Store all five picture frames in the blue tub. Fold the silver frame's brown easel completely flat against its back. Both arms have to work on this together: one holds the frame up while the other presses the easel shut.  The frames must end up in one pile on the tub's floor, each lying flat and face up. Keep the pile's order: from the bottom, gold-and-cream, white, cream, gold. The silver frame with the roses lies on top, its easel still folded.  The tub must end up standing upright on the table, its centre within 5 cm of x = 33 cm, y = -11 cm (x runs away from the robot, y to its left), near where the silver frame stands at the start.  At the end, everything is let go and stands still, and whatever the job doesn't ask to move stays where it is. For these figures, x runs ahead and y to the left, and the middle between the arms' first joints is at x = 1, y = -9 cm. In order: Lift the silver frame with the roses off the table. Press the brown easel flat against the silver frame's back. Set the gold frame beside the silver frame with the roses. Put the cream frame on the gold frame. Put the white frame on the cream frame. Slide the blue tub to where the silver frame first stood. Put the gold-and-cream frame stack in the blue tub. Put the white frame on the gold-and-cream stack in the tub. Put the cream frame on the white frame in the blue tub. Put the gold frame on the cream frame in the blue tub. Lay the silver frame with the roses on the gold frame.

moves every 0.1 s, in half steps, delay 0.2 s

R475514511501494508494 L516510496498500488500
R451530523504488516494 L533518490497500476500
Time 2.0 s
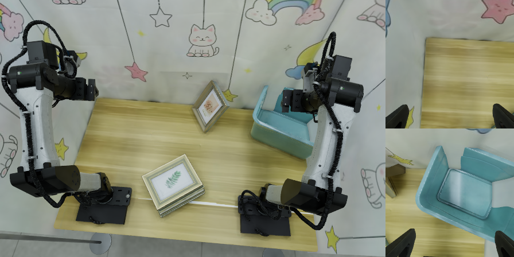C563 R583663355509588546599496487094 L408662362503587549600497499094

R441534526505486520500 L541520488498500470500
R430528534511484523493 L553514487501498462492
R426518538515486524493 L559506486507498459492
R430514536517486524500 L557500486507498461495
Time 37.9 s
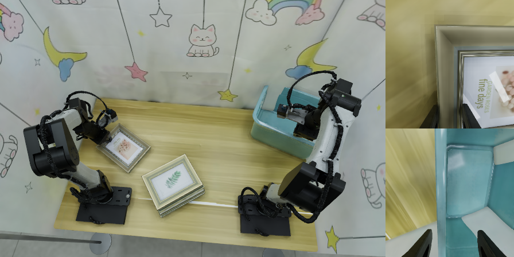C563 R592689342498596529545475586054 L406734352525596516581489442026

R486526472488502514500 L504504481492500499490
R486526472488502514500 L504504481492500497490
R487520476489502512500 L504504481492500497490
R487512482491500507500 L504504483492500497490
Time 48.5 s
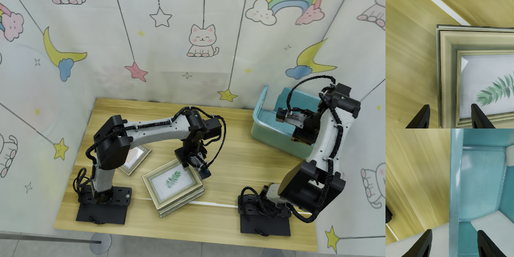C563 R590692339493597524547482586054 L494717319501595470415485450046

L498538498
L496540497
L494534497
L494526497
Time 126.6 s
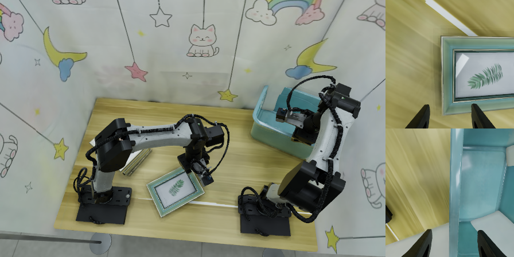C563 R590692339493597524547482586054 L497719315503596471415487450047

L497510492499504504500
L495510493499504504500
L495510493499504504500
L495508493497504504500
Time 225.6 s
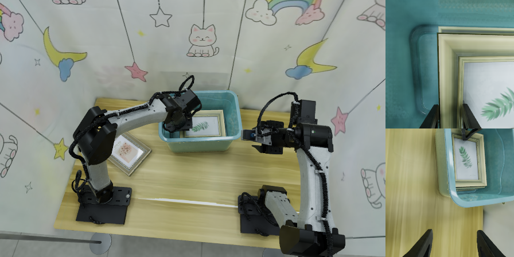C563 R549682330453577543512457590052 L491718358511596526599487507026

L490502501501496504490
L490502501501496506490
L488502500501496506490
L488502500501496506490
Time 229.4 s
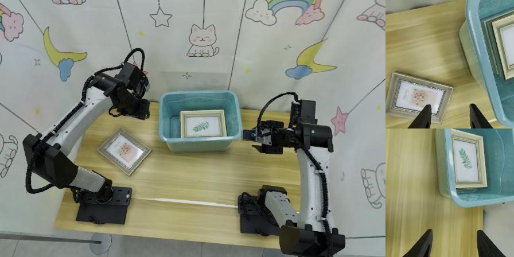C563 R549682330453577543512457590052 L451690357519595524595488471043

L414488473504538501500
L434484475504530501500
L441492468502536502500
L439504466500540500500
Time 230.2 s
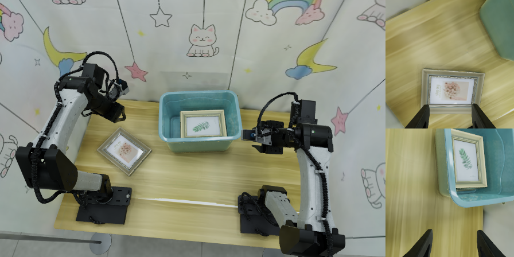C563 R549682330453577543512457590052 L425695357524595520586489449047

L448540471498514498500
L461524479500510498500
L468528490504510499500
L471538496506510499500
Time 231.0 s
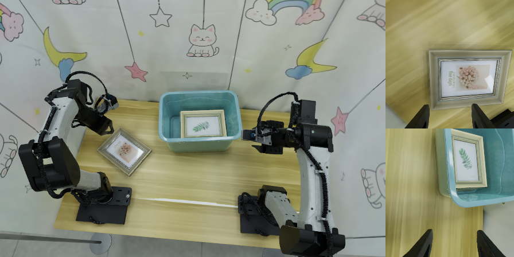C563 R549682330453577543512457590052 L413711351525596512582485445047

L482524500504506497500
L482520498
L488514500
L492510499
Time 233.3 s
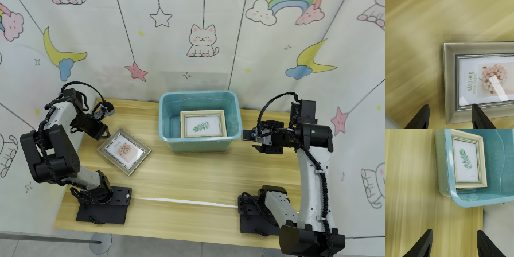C563 R549682330453577543512457590052 L406721352525596514580487442047

L503492494
L507516489
L508540485
L510560483
L507562493
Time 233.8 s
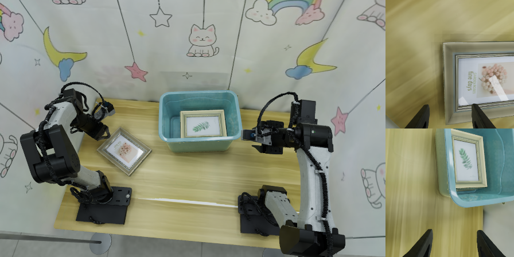C563 R549682330453577543512457590052 L407724350526596512580485442047

L503546508
L500536516508498501500
L499530520508498503500
L500522516506498501500
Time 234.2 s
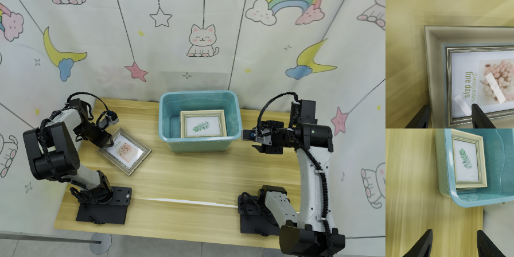C563 R549682330453577543512457590052 L408732347527596510580484442047

L500520512
L499518510
L501520508
L503516506
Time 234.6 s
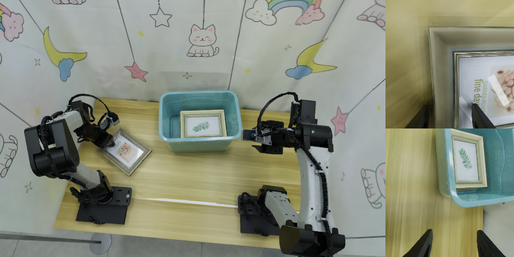C563 R549682330453577543512457590052 L408736348526596512580486442047

L503516504
L502516502
L502516502
L502516502
L502516502
L502516502
L502516502
L502516502
L502516502500498500486
L502516502500498500486
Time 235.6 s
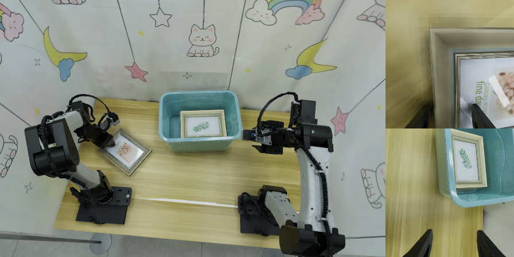C563 R549682330453577543512457590052 L408736349527596513580485442047

L498518502498498502477
L496518501499498504483
L496518497497498504490
L500500500500500500492
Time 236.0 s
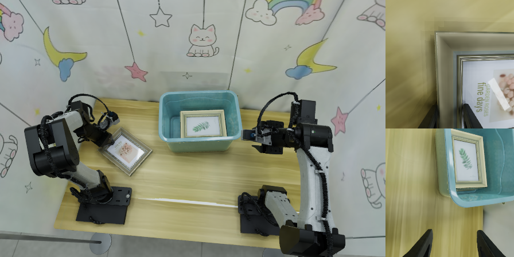C563 R549682330453577543512457590052 L408736349529595514580484442028

L500500500500500500493
L500500498500500500493
hold
hold
L500500500
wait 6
L500502498500500500473
hold
hold
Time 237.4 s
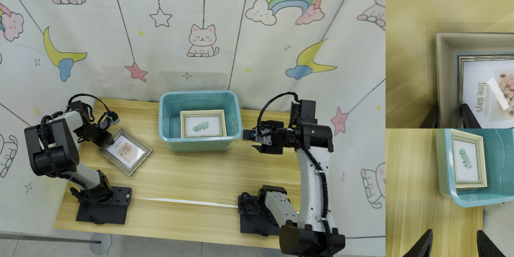C563 R549682330453577543512457590052 L408736350529595515580484442027

L502504498
L501504496
L501504496
L501504496
L501502496
L501504496
L501504496
L501504496
L501502496
L501504496
L501504496
L501504496
L501504496
L501502496
L501498496
L501494496
L502482498
L500472500
L500454500
L500436500500498500490
L498412502502496500490
L497396504504494501490
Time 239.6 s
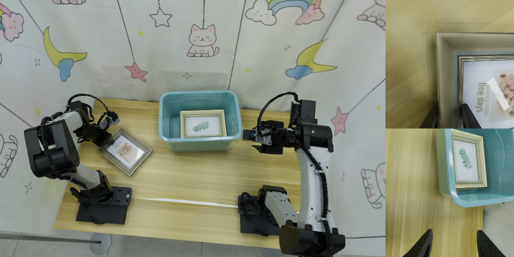C563 R549682330453577543512457590052 L409734349529595515580485442027

L496382501504490499490
L497374494504488499490
L499370490502484498490
L502368486502482498490
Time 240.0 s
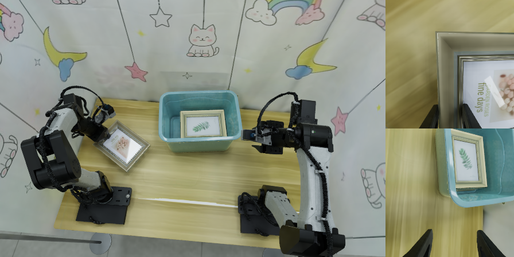C563 R549682330453577543512457590052 L407719351527594522581490442027

L504370483501480496490
L506370483503478496490
L510372483503478496490
L514374484503478496490
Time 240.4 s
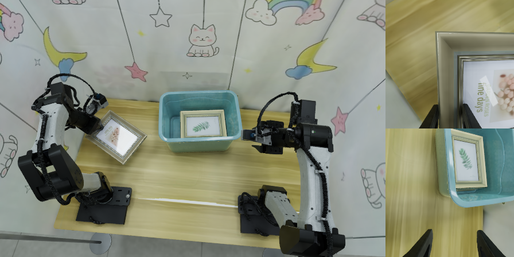C563 R549682330453577543512457590052 L406702352524593528584494446027

L528384486503476494490
L541392486501476494490
L563412487499474494490
L575424488499470494490
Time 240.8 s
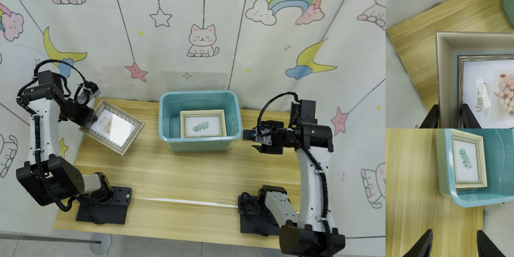C563 R549682330453577543512457590052 L408686353523591534588496453027

L584444491497468496490
L582456495497464496490
L557464500500466498490
L554466509504462497490
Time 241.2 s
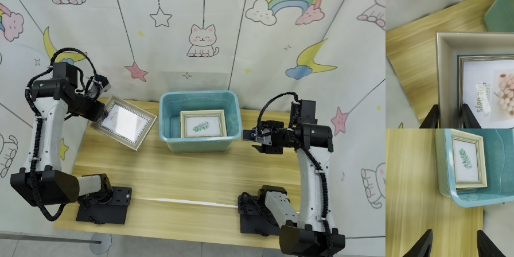C563 R549682330453577543512457590052 L424680351523592531590492457027

L559464516506462497490
L557464521510468499490
L564464528510468497490
L567468535512464496490
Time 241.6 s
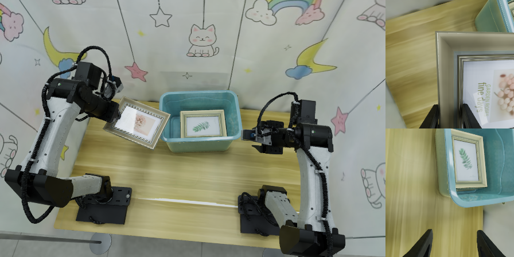C563 R549682330453577543512457590052 L433680349520594528593491464027

L562468538514468496490
L570466539513468494490
L574464540515466494490
L568462543515468494490
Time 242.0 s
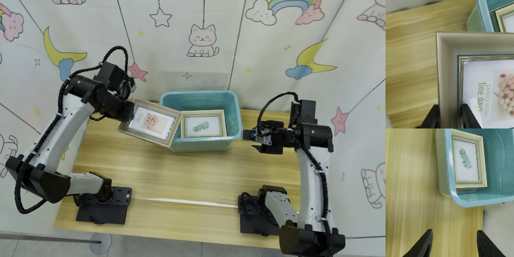C563 R549682330453577543512457590052 L445681349517595526596491472027

L576466540515468492490
L578464540515466492490
L570464539517470492490
L580466538517470490490
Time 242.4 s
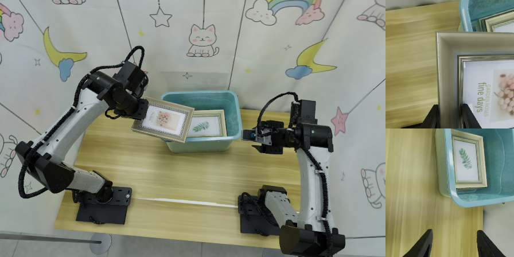C563 R549682330453577543512457590052 L457681351513596526598492481027

L582468537515468490490
L576466538517472490490
L581472533515472490490
L581476531513470492490
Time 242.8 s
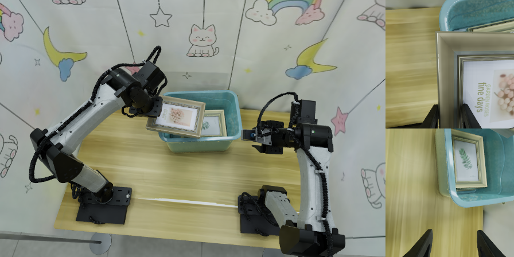C563 R549682330453577543512457590052 L469681353512596527599491488027

L571474533513474492490
L569490529511474492490
L562506526509474495490
L560524526509474495490
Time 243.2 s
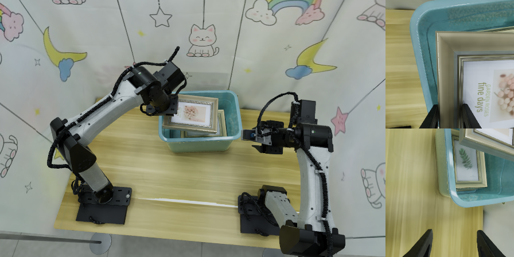C563 R549682330453577543512457590052 L480682355512596527599490494027

L562542526509478493490
L544524528513482490490
L532536528511484492490
L528548527511488492490
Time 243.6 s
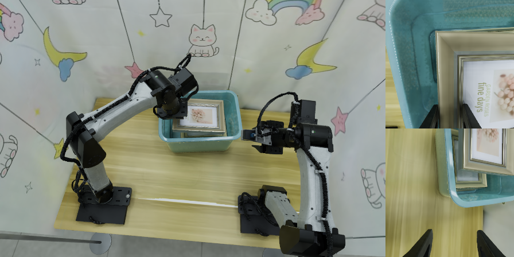C563 R549682330453577543512457590052 L487691355508597524600491502027

L528542525511490492490
L526546525509492493490
L530538528511492490490
L530536526511492488490
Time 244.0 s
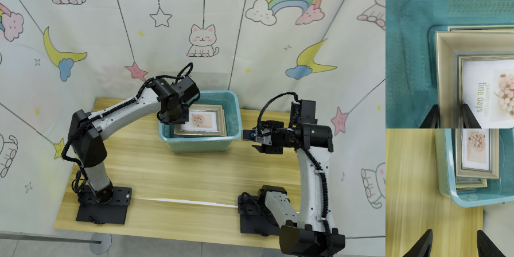C563 R549682330453577543512457590052 L487700355506597523600493504027

L527534523511492490490
L527526523511492490490
L528518525511492490490
L528512525511492490490
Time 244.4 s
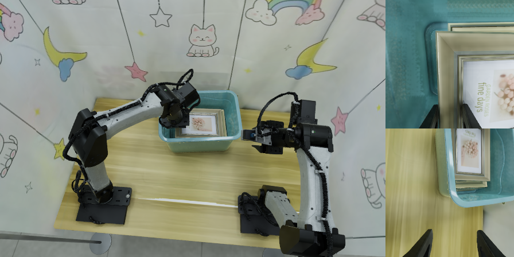C563 R549682330453577543512457590052 L487708355506597523600492504027

L525506523511494490490
L523504519511494492490
L521506517509494495490
L516510516507494495490
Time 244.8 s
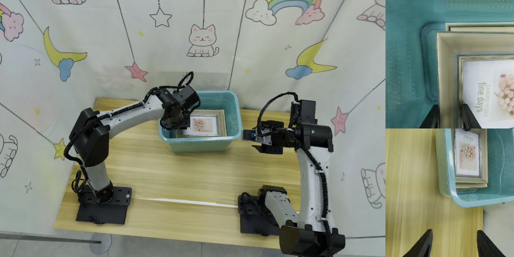C563 R549682330453577543512457590052 L488711356509597524599490504027

L514510514508492497490
L512510515508494497490
L508510513506494499490
L506508513506494501490
